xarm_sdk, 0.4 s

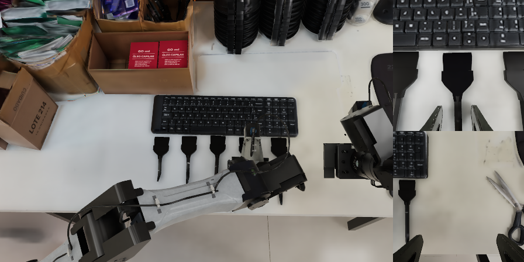R 265 -270 115, 39 -1 -92, 0 -100 1, 91. L 284 -65 17, 57 0 -82, -3 -100 -2, 35. Camera 14 3 864, 39 6 -92, 1 -100 -6
right.set_servo_cartesian([264.9, -270.3, 114.6, 179.5, -22.8, 0.1])
right.set_gripper_position(840)
left.set_servo_cartesian([283.8, -64.9, 16.7, -178.5, -34.7, -2.8])
left.set_gripper_position(326)

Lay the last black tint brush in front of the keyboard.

right.set_servo_cartesian([264.9, -270.3, 114.6, 179.4, -22.8, 0.1])
right.set_gripper_position(847)
left.set_servo_cartesian([285.5, -68.3, 51.4, -182.8, -36.4, -0.4])
left.set_gripper_position(353)
